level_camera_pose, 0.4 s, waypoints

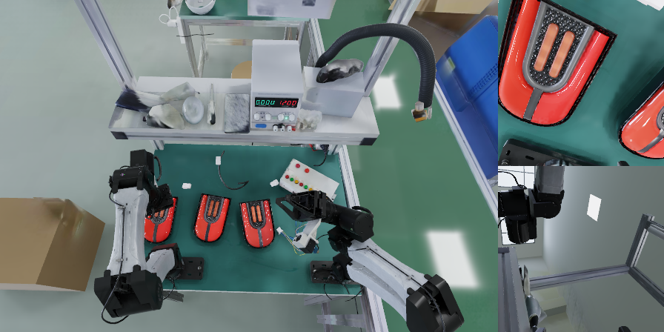R 95 626 263, -90 -42 8, 40 -90 -17, 44. L -271 797 312, -2 99 11, 92 -3 39, 45. Camera 971, 1 86 50, 100 -1 0
R524656316410458508540410483044 L432699328498599511592497539045

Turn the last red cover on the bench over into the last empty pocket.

R524656316409458508540410483045 L430697328497599513591497542045
